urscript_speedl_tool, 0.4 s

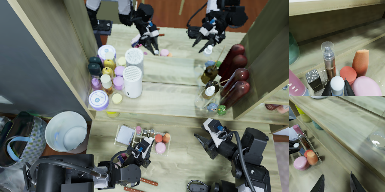R 216 745 178, -58 51 63, 74 0 68, 37. L 32 837 163, 57 26 78, 80 0 -60, 18. Camera 896, 1 92 40, 100 -1 0

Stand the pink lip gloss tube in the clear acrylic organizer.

speedl(in_tool([0.000, 0.000, 0.000, 0.00, 0.00, 0.00]), a=5) # right
rq_move(153) # right
speedl(in_tool([0.041, 0.006, -0.006, -0.02, 0.07, -0.08]), a=5) # left
rq_move(166) # left
